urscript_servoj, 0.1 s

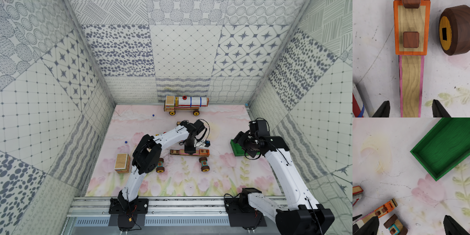R joints 0 62 62 -62 0 42, 258 -299 197, 46 2 -89, -58 -75 -31, 75. L joints -48 125 105 -62 3 44, 296 -39 67, 2 -15 -99, -100 5 -3, 50. Camera -112 59 894, 63 -1 -78, -1 -100 0
servoj([0.0065, 1.0864, 1.0831, -1.0879, -0.0079, 0.7354]) # right
rq_move(35) # right
servoj([-0.8369, 2.1779, 1.8261, -1.0890, 0.0450, 0.7675]) # left
rq_move(109) # left

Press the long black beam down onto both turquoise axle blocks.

rq_move(33) # right
servoj([-0.8296, 2.2082, 1.8236, -1.0589, 0.0846, 0.7875]) # left
rq_move(110) # left
